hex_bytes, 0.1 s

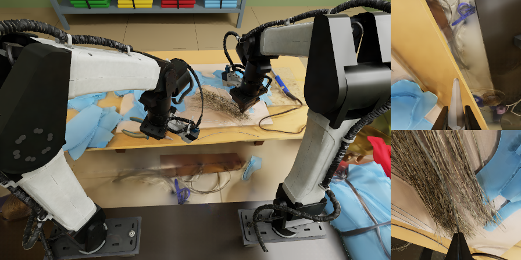R 173 504 443, 0 100 0, 82 0 57, 1. L -95 504 338, -12 99 6, -31 2 -95, 18. Camera 548, 3 82 58, 100 -3 0

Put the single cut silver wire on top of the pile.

800800800800800800FFF8008077FE800800800FFF
